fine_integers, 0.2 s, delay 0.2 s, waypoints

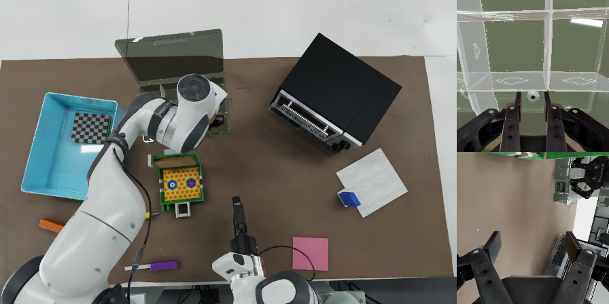R 404 -14 115, 78 10 -62, 62 5 78, 80. L 668 89 24, -1 1 -100, 10 -100 -2, 31. Camera 458 19 877, 14 -1 -99, -1 -100 1
40431,-1379,11472,16195,17824,8840,7958,66815,8900,2417,-31223,-1535,167,3067

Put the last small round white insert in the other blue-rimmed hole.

40365,-1423,11466,16094,17705,8903,8021,66812,8812,1918,-31288,-1673,-51,3030
